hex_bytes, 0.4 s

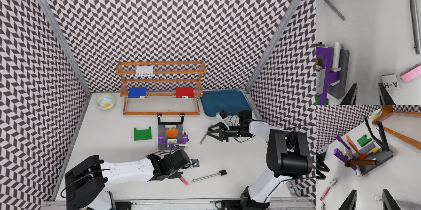R 256 764 443, -92 34 21, 34 42 84, 40. L 81 800 289, 39 81 43, 14 41 -90, 33. Camera 875, -2 77 64, 100 2 0

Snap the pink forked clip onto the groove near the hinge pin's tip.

80080080080080080091283B8D582E5F7722ABEA6F
